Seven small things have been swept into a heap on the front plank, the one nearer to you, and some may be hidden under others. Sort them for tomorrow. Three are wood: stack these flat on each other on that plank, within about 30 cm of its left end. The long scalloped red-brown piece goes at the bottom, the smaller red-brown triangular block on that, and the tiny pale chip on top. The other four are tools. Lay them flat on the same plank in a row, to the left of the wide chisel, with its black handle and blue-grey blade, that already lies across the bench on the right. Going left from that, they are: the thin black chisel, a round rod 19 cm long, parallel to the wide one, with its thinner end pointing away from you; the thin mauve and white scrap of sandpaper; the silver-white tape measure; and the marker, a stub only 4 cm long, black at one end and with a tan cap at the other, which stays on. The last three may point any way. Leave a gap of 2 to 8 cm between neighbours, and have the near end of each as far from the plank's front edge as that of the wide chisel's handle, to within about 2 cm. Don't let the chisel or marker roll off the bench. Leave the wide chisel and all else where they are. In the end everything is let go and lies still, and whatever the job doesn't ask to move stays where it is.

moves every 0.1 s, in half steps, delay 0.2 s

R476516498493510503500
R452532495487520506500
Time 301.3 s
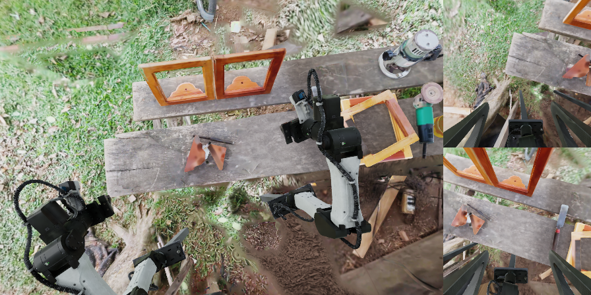C580 R560696307479588543591502541094 L400699240482589541592501539094

R416558493478536509500
R395574496472550510500
R385584501470564510460
R382588502470576510460
R382588502472582508460
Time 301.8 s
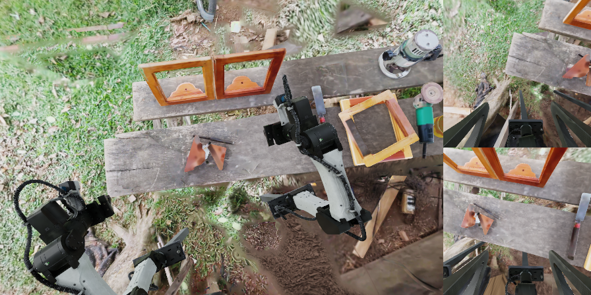C580 R545706304479592532594510531085 L400699240482589541592501539094

R380586502475584506478
R378586502475586504488
R374584501475586502500
R370574502479586503500
R368570500480584501500
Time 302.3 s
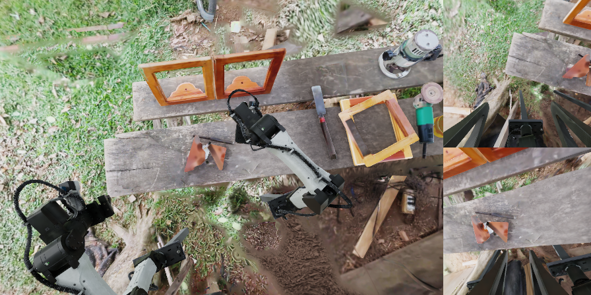C580 R519726302489598515598512488034 L400699240482589541592501539094

R376570493480580499500
R380570488478576497500
R406560482479564495500
R429548477479554493500
R474524474481538489500
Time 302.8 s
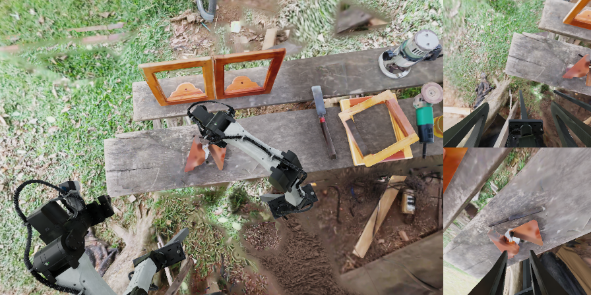C580 R491743304493600507583509445034 L400699240482589541592501539094

R502508474486524488500
R518500474490512488500
R520498477490506488500
R517498478492504489500
R517498478492502489500
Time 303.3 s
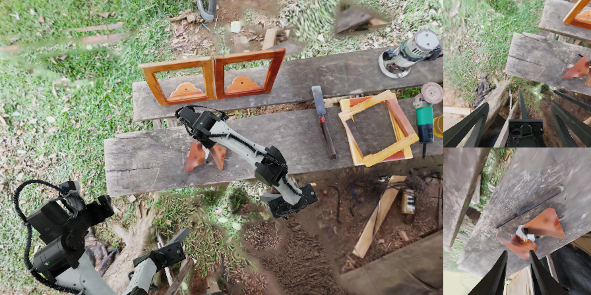C580 R483748304493600503571507430034 L400699240482589541592501539094

R517502480494500489500
R515506484493500491500
R510506489495500493500
R507506495
hold
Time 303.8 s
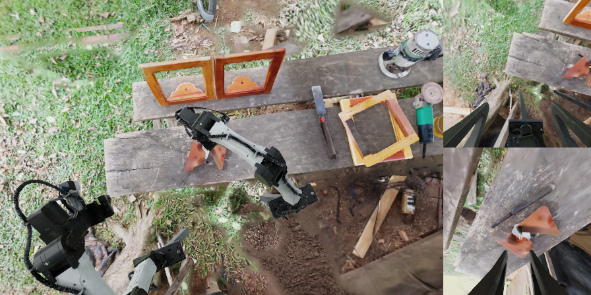C580 R485747302497600500571503429034 L400699240482589541592501539094

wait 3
R494512499502494500500
R490528497502488498500
R490540497502488498500
R492554501502488498500
R493556507504490501500
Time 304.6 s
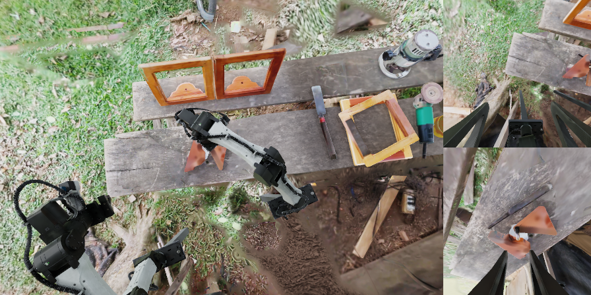C580 R485748301499600499571500430034 L400699240482589541592501539094

R492552513506492501500
R490544515506494503500
R490540515507494505500
R494542513506494503500
R496542512506494503500
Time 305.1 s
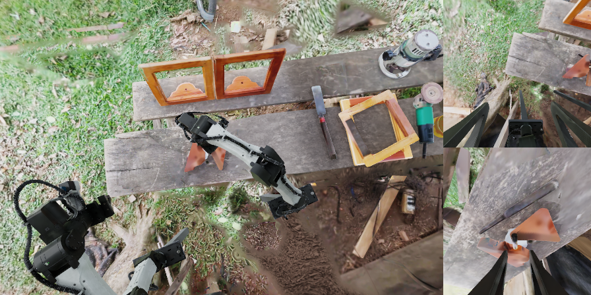C580 R485756300500600498573498432034 L400699240482589541592501539094

R494528513506496503500
R494522513506496503500
R494514513506496503500
R496514512506496503500
R496514512506496501500
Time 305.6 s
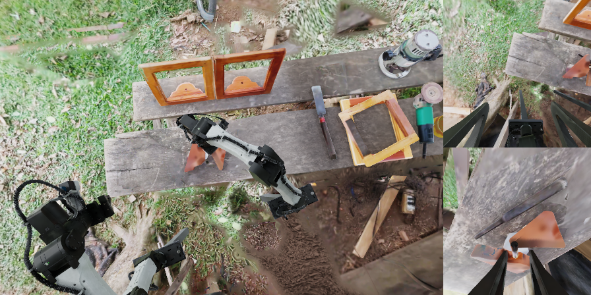C580 R485760300500600498573499432034 L400699240482589541592501539094

R498514512506496501500
R498510510504496501500
R501508508
R501504506
R503504507
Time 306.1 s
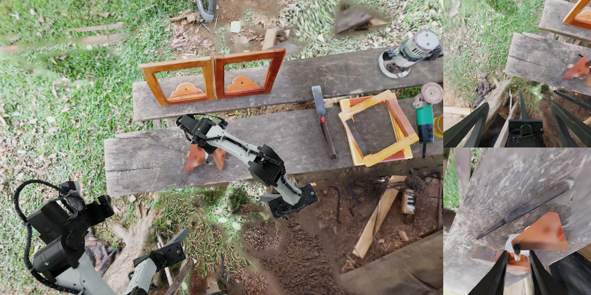C580 R485761300499600499574500433034 L400699240482589541592501539094

R504504503
R504502503
hold
hold
hold
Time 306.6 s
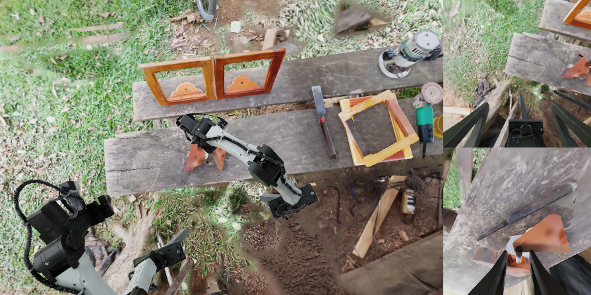C580 R484762301499600500575501434034 L400699240482589541592501539094

hold
R500498498500500500471
R500498498500500500471
R500498498500500500487
hold
hold
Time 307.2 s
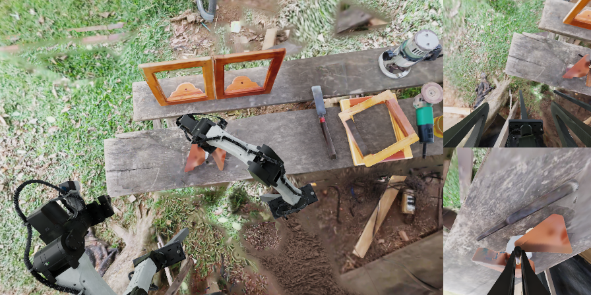C580 R484762301499600500575501434009 L400699240482589541592501539094

hold
R502484500
R502470500
R502456500
R500442500
R500452498
R505468497
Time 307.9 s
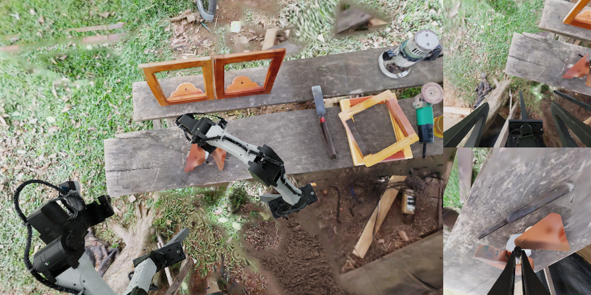C580 R484759301499600500575501434009 L400699240482589541592501539094

R507480495
R505482497
R500482498
R500482500
R500482500
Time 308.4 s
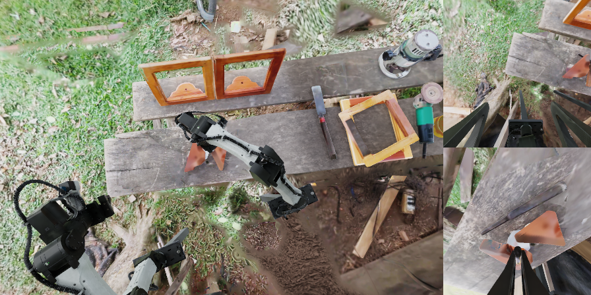C580 R485757301500600500575500434009 L400699240482589541592501539094

R500488500
R500492500
R498492500
R498492502
R498494502
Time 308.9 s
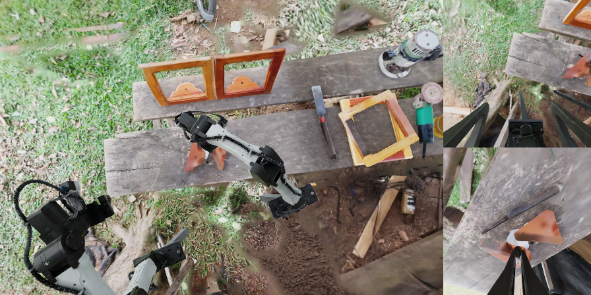C580 R485756301500600500575500434009 L400699240482589541592501539094

R500496502
R498496500
R498496500
R498496500
R500496502
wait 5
R523500493498490502491
R547504487496480501491
R583512472492464501492
R601518473489454504492
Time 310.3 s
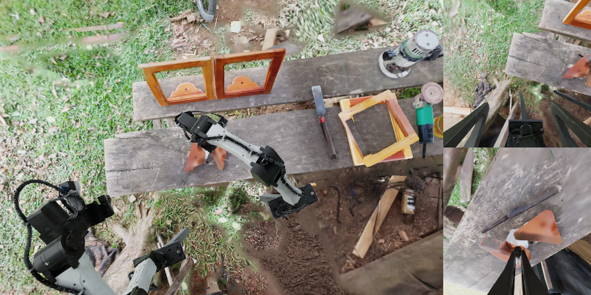C580 R486755300501600499576499435009 L400699240482589541592501539094

R613524473487446508492
R614528471484438512492
R614532467483432516492
R613534463483430518492
R615534461481428517492
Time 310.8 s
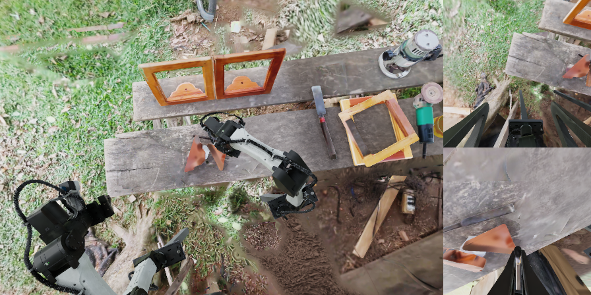C580 R512757292505600492591492458009 L400699240482589541592501539094

R613532461481428519492
R600542465483434520492
R586552465485440518492
R548564475489454517492
R519570485492468513492
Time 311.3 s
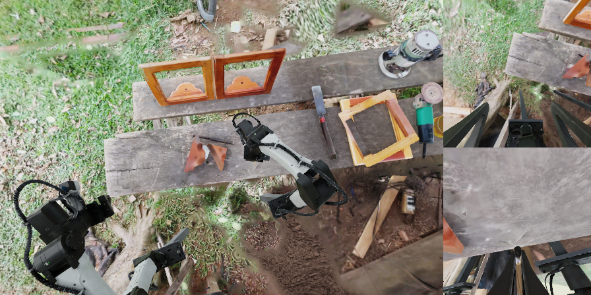C580 R538761284505598483600494495009 L400699240482589541592501539094

R497564495496480514492
R490558498497490510492
R493548495495496507492
R495538493493500505492
R498528490493500505492
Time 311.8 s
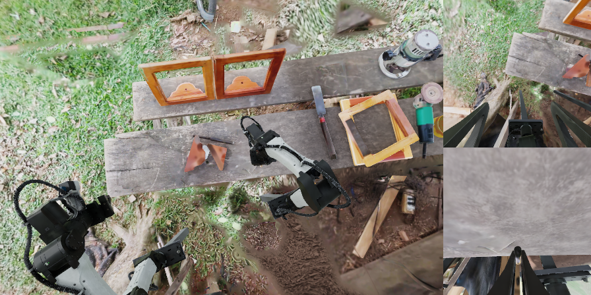C580 R543768282503598482599499512009 L400699240482589541592501539094

R498526488491500503492
R500526486490500502492
R500526486490502502492
R500522488491502503492
R499512492
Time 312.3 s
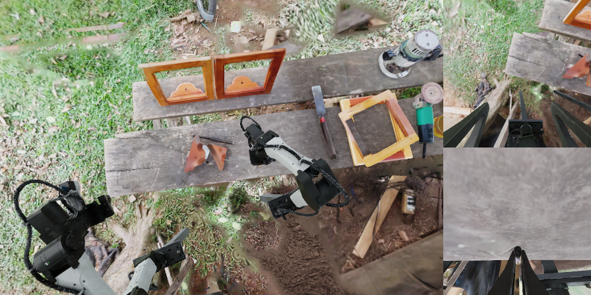C580 R543770282502598482599500512009 L400699240482589541592501539094

R498504498
hold
hold
hold
hold
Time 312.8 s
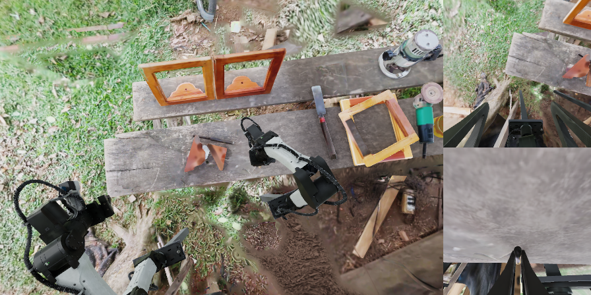C580 R543772281501598480599502512009 L400699240482589541592501539094

R502500498500500498521 L520514513496506497500
R502500498500500498521 L539530524492512497500
R502500498500500498517 L568554545487520494500
L584568557485522492500
R502476502 L593576569483524491500
R499452504 L594580575485524492500
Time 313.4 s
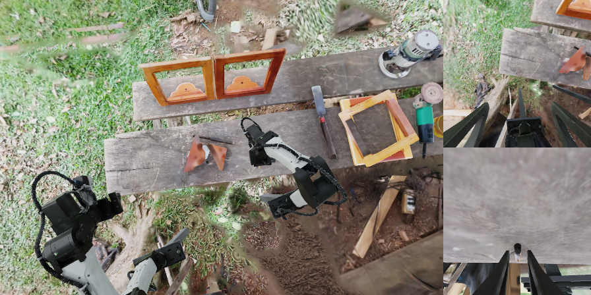C580 R543772281501598479599502512028 L408704244489592538596499529094

R499414508 L595582577485524490500
R496382514 L597582578487524490500
R498376512 L599580578490526488500
R508388503 L603580579490528486500
R516426490495498495500 L609582579493528483500
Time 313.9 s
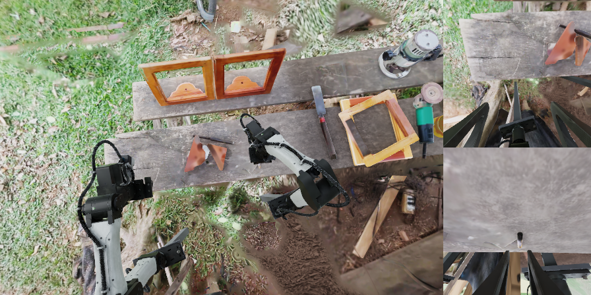C580 R541763283500598480599502511028 L429721258503597526600495507094

R516454486495498495500 L615582580493530479500
R512468488 L619578581496532475500
R507472493 L621572583496532473500
R504474499 L619560585500532474500
R502474500 L619554583502534472500
